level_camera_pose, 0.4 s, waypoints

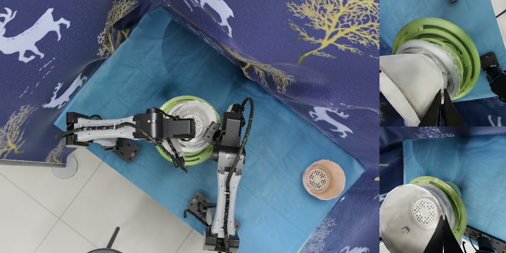R 77 1439 139, -20 89 40, 83 37 -42, 2. L -53 1438 131, 19 98 5, -92 20 -34, 7. Camera 1690, 0 99 10, 100 0 0
R519860285480589540583537458002 L487859283519598505408520466007

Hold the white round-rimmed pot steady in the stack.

R519860285480589540583537458000 L486866283519598505408519467007
